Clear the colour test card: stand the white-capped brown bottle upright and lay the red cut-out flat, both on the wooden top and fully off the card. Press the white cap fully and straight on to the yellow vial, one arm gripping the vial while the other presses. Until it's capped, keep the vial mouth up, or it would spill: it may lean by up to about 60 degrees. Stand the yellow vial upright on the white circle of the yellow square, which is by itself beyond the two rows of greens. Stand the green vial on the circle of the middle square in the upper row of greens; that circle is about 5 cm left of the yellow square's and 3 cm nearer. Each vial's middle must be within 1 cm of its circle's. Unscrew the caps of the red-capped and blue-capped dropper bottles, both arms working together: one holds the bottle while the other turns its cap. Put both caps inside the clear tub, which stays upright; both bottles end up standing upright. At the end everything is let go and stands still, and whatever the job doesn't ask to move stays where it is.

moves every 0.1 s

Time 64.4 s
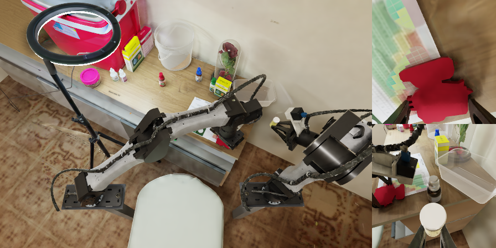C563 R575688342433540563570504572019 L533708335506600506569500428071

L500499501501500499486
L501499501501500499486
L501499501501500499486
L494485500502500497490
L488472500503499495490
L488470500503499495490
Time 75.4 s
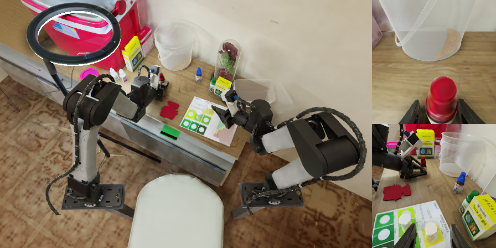C563 R523683363432524569569491572042 L469705405538537585591499459047

R483478487507489496500
R479469488510487497500
R476458485515485498495
R477458482516483497495
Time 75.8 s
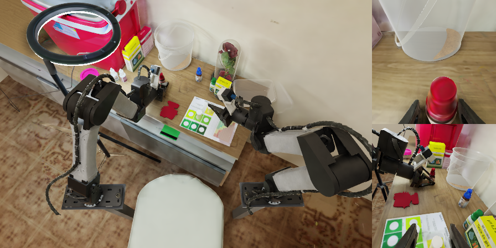C563 R518674360425519563560482578039 L469705405538537585591499459047

R482471482512486497500
R483474477514485497500 L500499501501500500466
R484476471515483497500 L500499501501500500466
R487480475513486497500 L500500501501500500482
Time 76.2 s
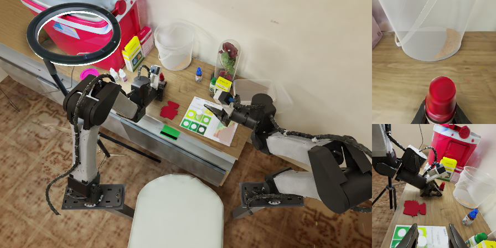C563 R513667354417514554548471583037 L469705405538537585591500459027

R491485483509491498500 L500499501501500500486
R494493491505495498500 L501484500503500498486
R496496495502497499500 L502469498506501497486
R497495497503498499500 L503454497509501496490
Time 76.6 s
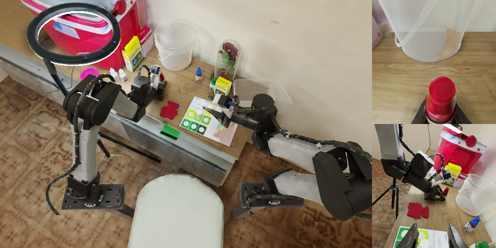C563 R512665352414513550544467584037 L469704405538536585591500459027

R497494497503498500500 L503455497509501497490
R497493498 L511454488511502497490
R498493499 L518460478510504498490
R499495500 L516471478508504499490
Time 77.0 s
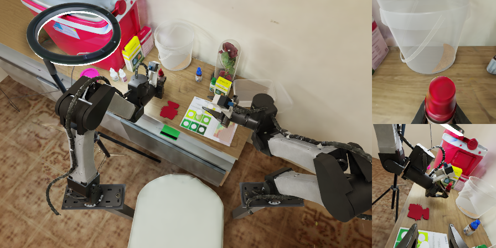C563 R511664351414512549542465584037 L470695402540530586590501457027

R499498500 L523470475509505500490
L525469473510505500490
L527471466510505500490
L530470464511506500490
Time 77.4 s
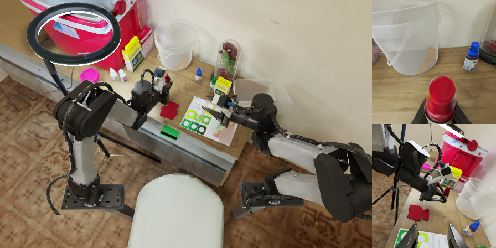C563 R511664351413512548542465584037 L478691393546527585587505452027

L529470465511506500490
L527470466511505500490
L526471466511505500490
L526471465511505500490
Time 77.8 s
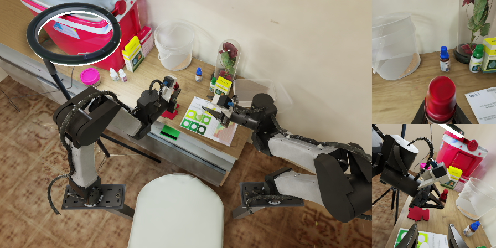C563 R511664351413512548542465584037 L487688382552522583583510445027

L525473465511505500490
L525473465511505499490
L523473467510504499490
L519474471509503499490
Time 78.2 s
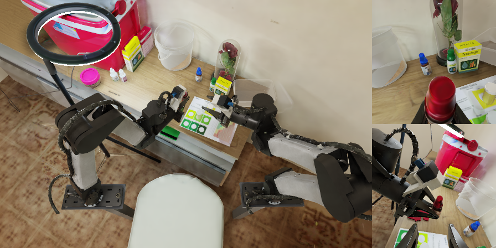C563 R511664351413512548542465584037 L496685371557517580579516440027

L515475476508502498490
L507479484506501498490
L505483486505500498490
L505484486505501498490
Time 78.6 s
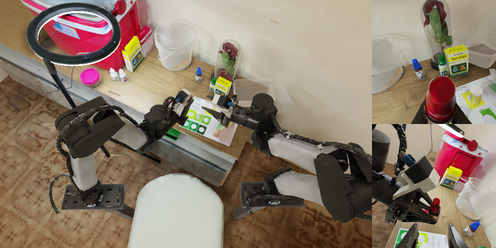C563 R511664351413512548542465584037 L499683367559515580577519440027

L507483484505501498490
L507483485505502498490
L505483487504501498490
L504483488504501498490
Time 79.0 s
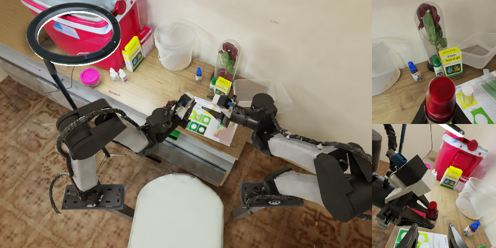C563 R511664351413512548542465584037 L501682364560513579576521439027

L504484487504501497490
L505485487503501498490
L503486489503501498490
L501487492503501497490
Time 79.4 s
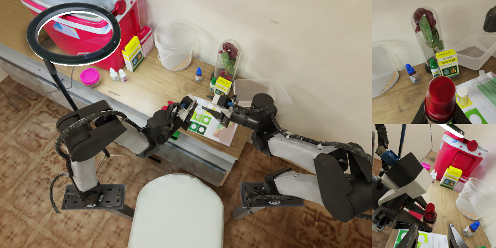C563 R511664351413512548542465584037 L503681362561512578575522438027

L499487494502500497490
L499488494502500497490
L499489494502500498490
L499488494502500497490
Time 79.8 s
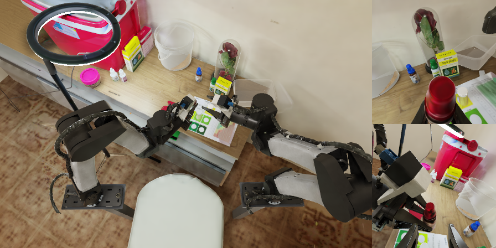C563 R511664351413512548542465584037 L502680362561512579576522438027

L500489494502501498490
L500491496
L500496498
hold
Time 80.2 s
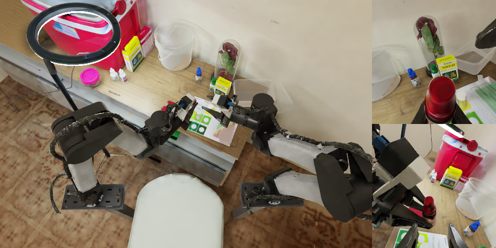C563 R511664351413512548542465584037 L502677361561509579576521439027

L501502500
L501502500
L501502500
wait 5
R490502504498498499500
R479503507497496498500
R472504510497494498500
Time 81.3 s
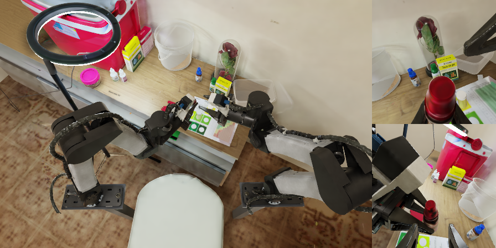C563 R507665352412514545539466586037 L502677361561509579576522439027

R471503510497494498500
R477503508498495499500
R481502506498496499500
R487501504499497499500
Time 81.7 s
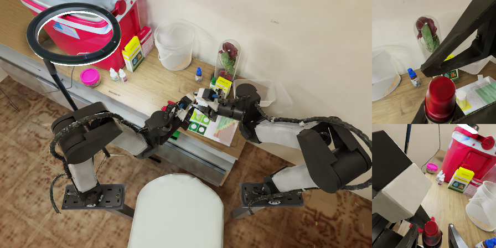C563 R500666356410517540534468589037 L502677361561509579576522439027

R491501503499497499500
R495501501
R497503499
R499504497
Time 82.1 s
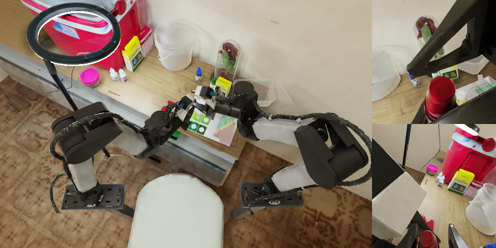C563 R498665357410516540533468589037 L502677361561509579576522439027

R499504497
R499504497
R499504497
R499504497499499499463
R498503498499499499463
R500501501500500500479
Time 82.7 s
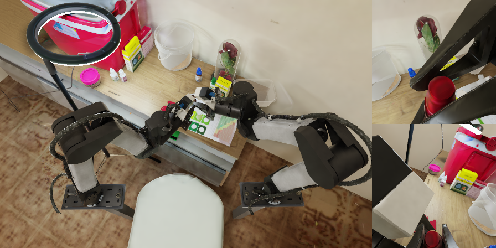C563 R498666356409517538532469590022 L502677361561509579576522439027

R500501501500501500479
R500501500500493497479 L501501499500507502490
R500501499500486495490 L501500498500515505490
R499501497500479493490 L504500496500523508490
R499500492500475492490 L505500492500528510490
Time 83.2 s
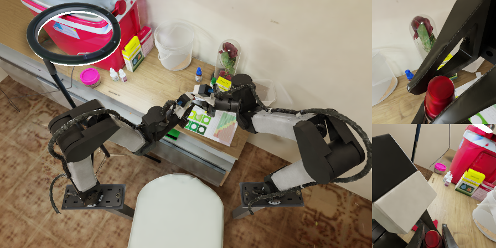C563 R497666357407522528520468593022 L502677363568511572569524431027

R500500489500473492490 L506501489499530511490
R502502487500472491490 L508502487499531512490
R503504485499471491490 L508505486499532512490
R504504483498471492490 L509506483498533512490
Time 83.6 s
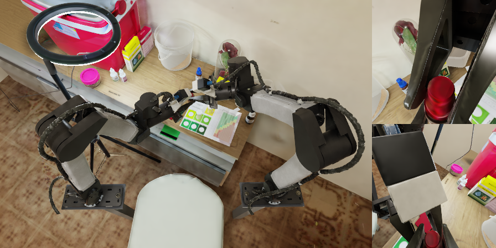C563 R496666359405532506495467594022 L501677364582517555549530418027

R505504480498471492490 L509506481498534512490
R506503478497471493490 L508506479498534512490
R507502477496471493490 L507505477498534512490
R508502476495470494490 L507504475497535512490
